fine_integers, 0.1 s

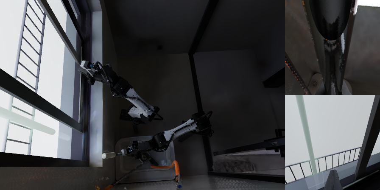R -75 -516 1160, -13 -99 -1, -99 13 1, 0. L 280 -222 878, 39 -82 -42, -90 -44 4, 16. Camera 333 -103 2117, -33 -6 -94, -19 98 0
-7548,-51647,115956,11247,-12707,11019,0,28022,-22242,87779,19124,-11602,11947,1619

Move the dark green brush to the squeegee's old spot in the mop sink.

-4004,-50315,115466,11877,-12867,11246,0,27288,-20522,92139,18118,-10810,12731,0
